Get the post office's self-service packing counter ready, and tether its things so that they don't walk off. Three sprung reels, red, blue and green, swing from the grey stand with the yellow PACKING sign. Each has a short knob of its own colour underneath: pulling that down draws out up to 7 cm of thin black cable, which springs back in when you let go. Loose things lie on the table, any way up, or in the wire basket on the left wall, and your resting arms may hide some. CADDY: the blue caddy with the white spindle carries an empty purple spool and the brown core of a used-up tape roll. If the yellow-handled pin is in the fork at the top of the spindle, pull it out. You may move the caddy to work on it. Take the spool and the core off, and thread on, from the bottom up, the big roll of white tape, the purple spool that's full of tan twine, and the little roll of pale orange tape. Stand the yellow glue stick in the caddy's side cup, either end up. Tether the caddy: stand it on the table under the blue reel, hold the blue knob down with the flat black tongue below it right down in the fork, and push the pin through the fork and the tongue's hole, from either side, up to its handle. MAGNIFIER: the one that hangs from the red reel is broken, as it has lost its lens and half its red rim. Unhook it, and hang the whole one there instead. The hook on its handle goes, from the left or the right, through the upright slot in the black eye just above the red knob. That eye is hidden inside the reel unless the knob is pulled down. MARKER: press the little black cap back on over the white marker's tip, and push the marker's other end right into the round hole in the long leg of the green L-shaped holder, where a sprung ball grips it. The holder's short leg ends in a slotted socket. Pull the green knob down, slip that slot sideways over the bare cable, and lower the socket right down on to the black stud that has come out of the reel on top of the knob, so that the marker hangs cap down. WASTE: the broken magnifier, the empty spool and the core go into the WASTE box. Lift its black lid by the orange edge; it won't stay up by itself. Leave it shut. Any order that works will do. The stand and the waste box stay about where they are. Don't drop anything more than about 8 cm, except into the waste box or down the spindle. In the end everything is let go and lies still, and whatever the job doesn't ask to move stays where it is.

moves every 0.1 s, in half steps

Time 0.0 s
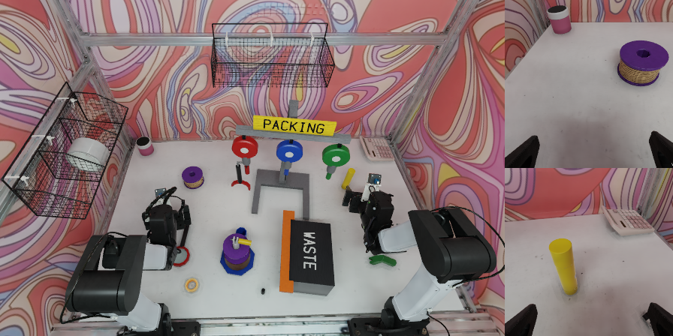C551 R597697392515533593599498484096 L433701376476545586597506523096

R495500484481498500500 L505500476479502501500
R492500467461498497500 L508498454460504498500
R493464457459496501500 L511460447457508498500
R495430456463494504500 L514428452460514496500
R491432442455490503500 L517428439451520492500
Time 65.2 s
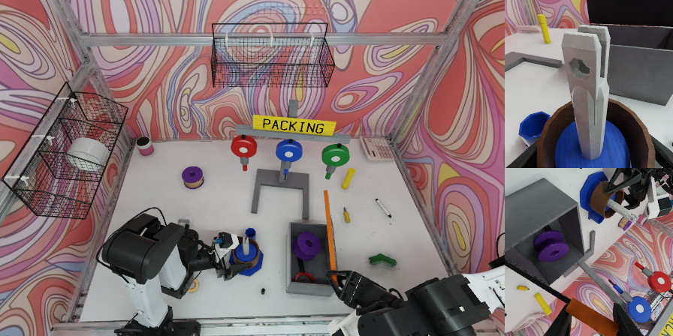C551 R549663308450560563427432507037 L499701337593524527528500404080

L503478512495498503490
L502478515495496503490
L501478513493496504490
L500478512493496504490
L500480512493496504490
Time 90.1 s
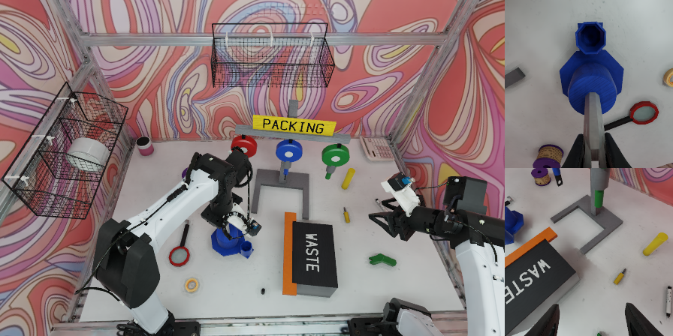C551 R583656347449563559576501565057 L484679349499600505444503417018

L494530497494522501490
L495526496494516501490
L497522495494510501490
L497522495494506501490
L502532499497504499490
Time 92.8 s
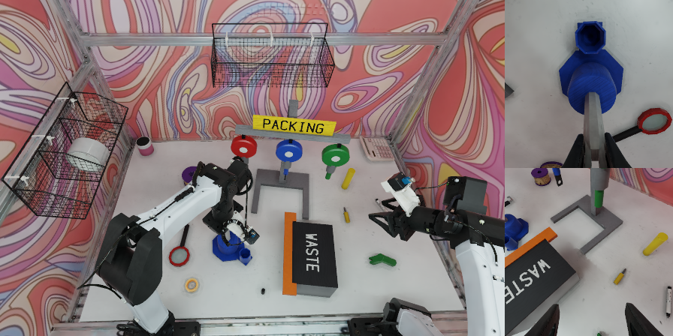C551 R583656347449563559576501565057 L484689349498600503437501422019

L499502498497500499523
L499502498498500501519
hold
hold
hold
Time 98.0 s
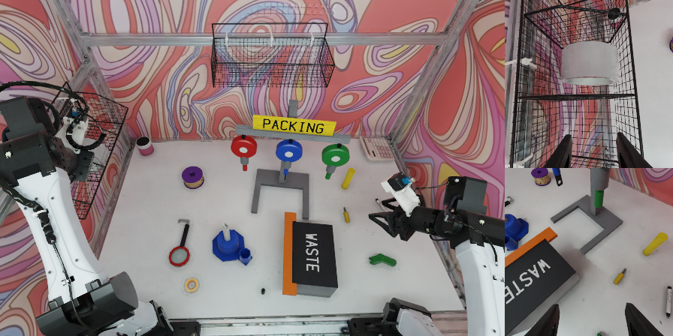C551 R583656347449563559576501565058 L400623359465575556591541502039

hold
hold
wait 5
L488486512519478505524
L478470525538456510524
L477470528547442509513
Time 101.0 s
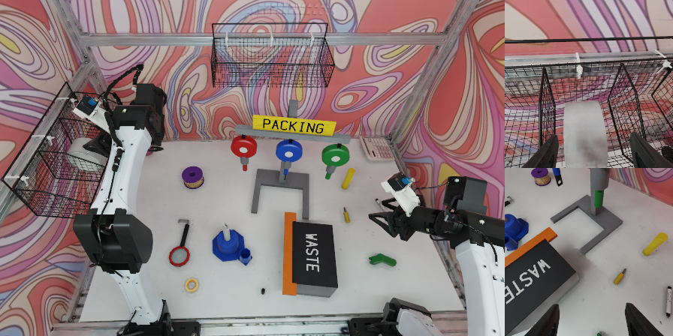C551 R583656347449563559576501565058 L401625381406530515514492599063

L499508494486494511500
L499506494485496509500
L499506494485496509500
L499508494483496510500
L499506494485496509500
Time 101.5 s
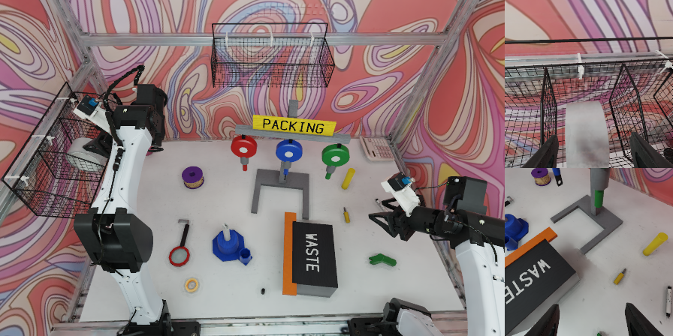C551 R583656347449563559576501565058 L401625381405529514513494599063

L498506497486496508500
L499504498490498506500
L499500498495498503500
L501496497
hold
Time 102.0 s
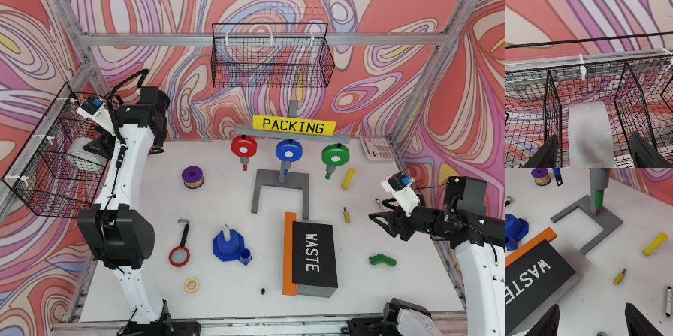C551 R583656347449563559576501565058 L401625380404526511511500599063

hold
hold
L501504502
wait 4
L490520499503496489500
L480538498507490480500
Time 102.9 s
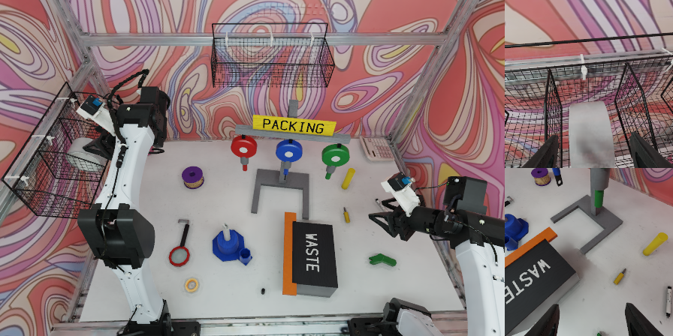C551 R583656347449563559576501565058 L401626380404527510510498599063

L470540508508490479500
L464536514510492482500
L463524508507496489494
L463514504506500494494
L464516498500500496500
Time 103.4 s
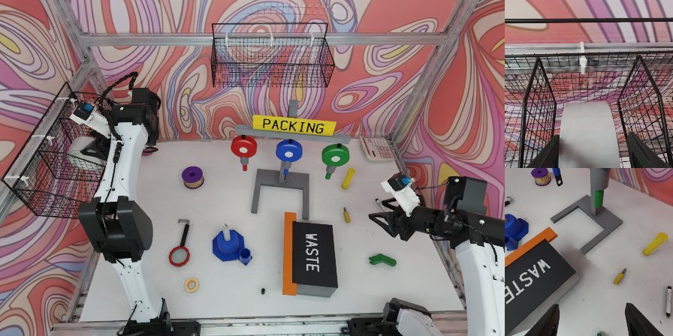C551 R583656347449563559576501565058 L394633382405532505504496600058

L465512493
L479494492505502497500
L490488492507502496500
L496486493507502496500
L496488493504502495500
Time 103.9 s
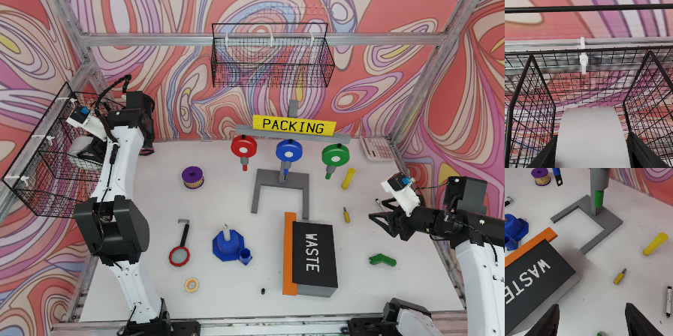C551 R583656347449563559576501565058 L391635382405531504503498600058

L496488493504502495460
L496488493504502495460
L498488492504502495460
L499488494505502497460
L500488496504502500460
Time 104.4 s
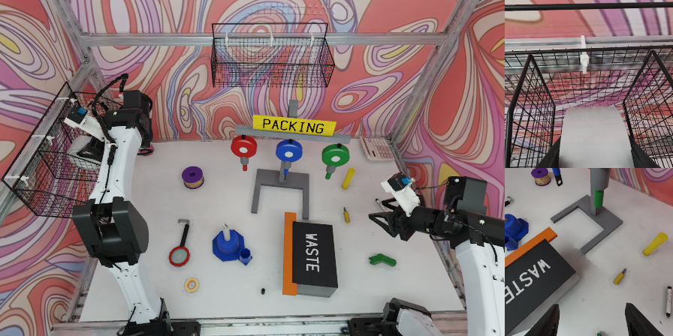C551 R583656347449563559576501565058 L390634382406534506505497600047

L495454503510502508490
L488424512515502517490
L486410515514504520490
L485400514513506522490
L500406507509510520490
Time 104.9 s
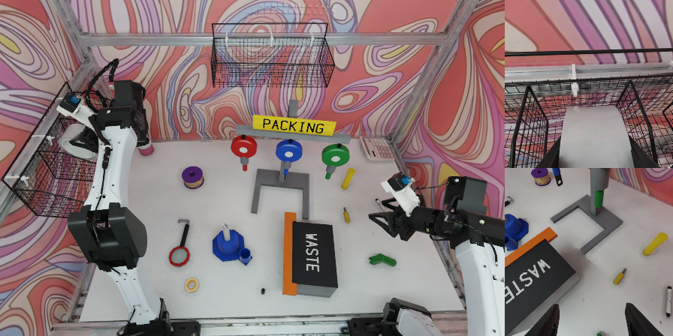C551 R583656347449563559576501565058 L389624384405529513511492599047

L512416505506512518490
L521408488508506518490
L524402474513500518490
L541430476510504513490
L552454478508506509490
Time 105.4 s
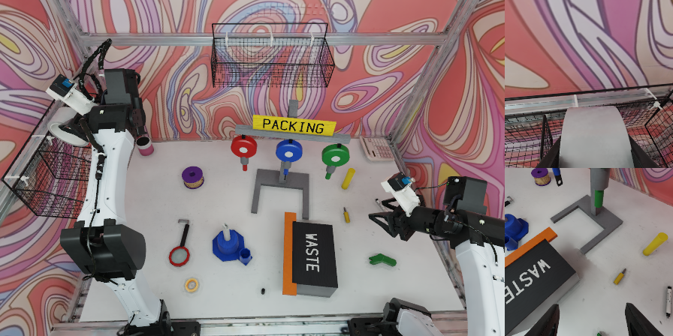C551 R583656347449563559576501565058 L393609381405522520518488598047

L543472482506504506490
L527486486
L510500494
L504504500
hold
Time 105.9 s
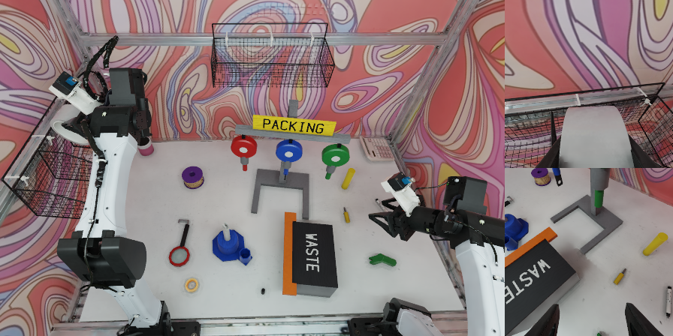C551 R583656347449563559576501565058 L398606379405520523521488597047

L501500502504496502490
L502500503505496504490
L502500503505496504490
L502500503504496502490
hold
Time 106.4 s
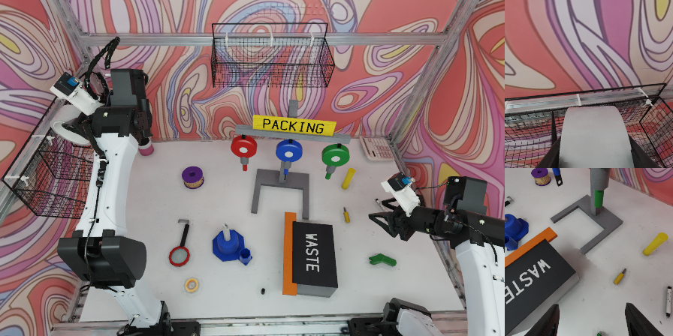C551 R583656347449563559576501565058 L398606378404519522520488597047

hold
hold
L500500504
L500500504
L500502504
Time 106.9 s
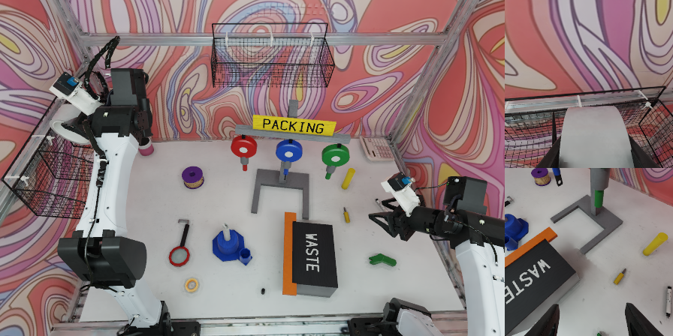C551 R583656347449563559576501565058 L398605378404519522520486597047

L500504504
L500506504
L500506504
L501504502
hold
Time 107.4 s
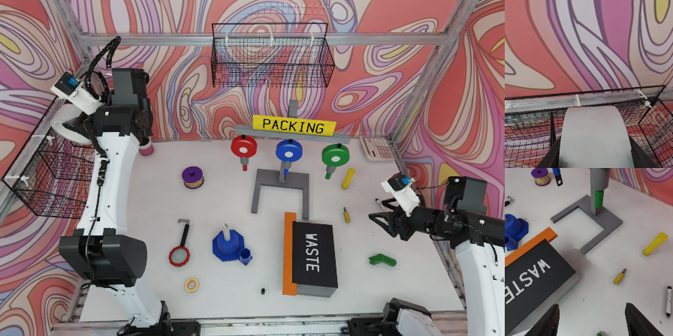C551 R583656347449563559576501565058 L398606379404519522520487597047

hold
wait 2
R474502495484498500479 L529518502505516481490
R446502490469496499479 L558536503512532461490
R409486491465484500489 L593556503511544447490
R394476498465478500500 L612570497507550440490
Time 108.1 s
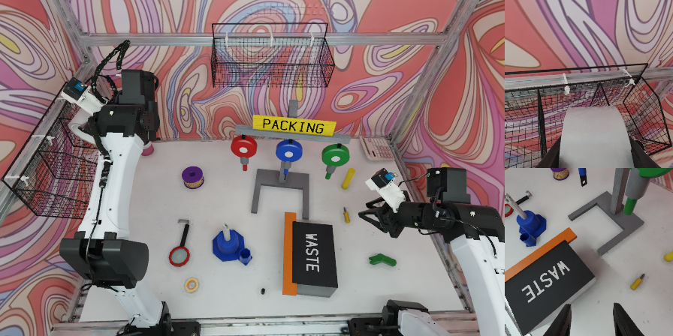C551 R571654346443568546568507573037 L407611381412531535530480593047

R386472500467474499500 L625566484508552439490
R383470499468474498500 L631562478510552438490
R386470495468474498500 L637554484514552438490
R387466493468474498500 L642546493518554436490
R384462489468470500500 L646546495518554436490
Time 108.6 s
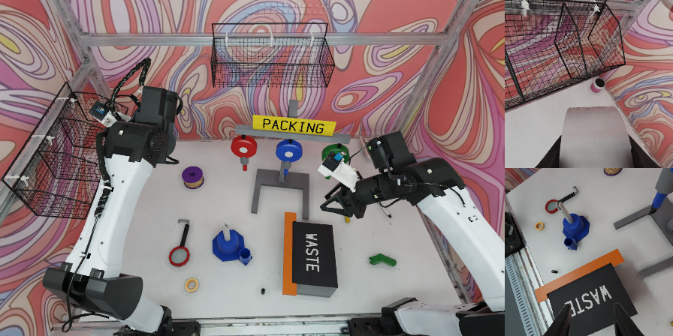C551 R545646347435574516546522586037 L432621377443554562549462578047

R381460487466466501500 L649544496518556436490
R383460502477468504500 L653538496520556435490
R383456518488470507500 L655532495521558434490
R405488512490482506500 L657526495521558434490
R423518504488490503500 L659520494523560433490
